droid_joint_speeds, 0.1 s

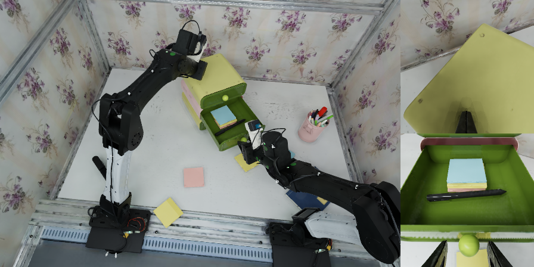R joints 35 69 24 14 3 3, 290 -110 121, 74 45 -51, 52 -85 0, 43. L joints -22 118 115 -40 -1 0, 526 87 240, 68 -27 -68, -38 -93 -1, 0. Camera -196 28 875, 56 3 -83, 9 -100 2

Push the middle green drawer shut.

[-0.03, 0.93, 0.51, 0.51, -0.01, -0.03, 0.55, 0.00, 0.00, 0.02, -0.02, 0.00, 0.00, 0.99]
